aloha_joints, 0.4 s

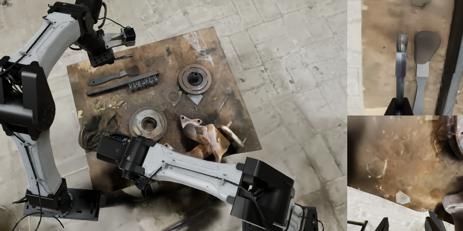R joints 74 121 93 -63 0 25, 107 70 53, -1 -2 -100, 75 -66 0, 41. L joints -7 125 101 -60 11 59, 438 227 61, 8 -20 -98, -91 -41 1, 8. Camera 30 5 844, 29 1 -96, 7 -100 1
[-0.115, 2.185, 1.760, -1.044, 0.195, 1.021, 0.09, 1.292, 2.104, 1.618, -1.104, -0.002, 0.443, 0.44]

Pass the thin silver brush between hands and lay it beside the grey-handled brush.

[-0.098, 2.187, 1.662, -0.929, 0.216, 1.000, 0.00, 1.299, 2.129, 1.552, -1.011, -0.004, 0.454, 0.45]
